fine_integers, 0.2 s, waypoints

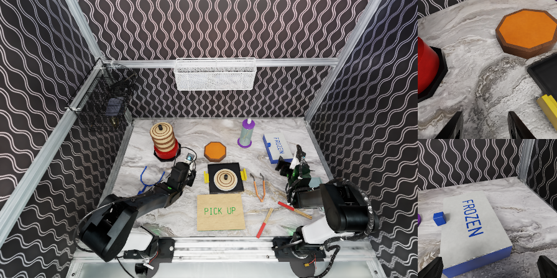R 366 -342 90, 94 -20 -27, -22 -97 -6, 92. L 329 160 77, 80 -17 -58, -32 -93 -17, 46. Camera -124 53 879, 62 1 -78, 0 -100 -1
36559,-34186,9043,24139,-3237,18397,9200,32927,15967,7699,-27294,5820,-14365,4581

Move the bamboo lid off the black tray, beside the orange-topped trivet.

36560,-34188,9049,24135,-3238,18400,9200,32203,12109,9354,-27946,7184,-14292,4456
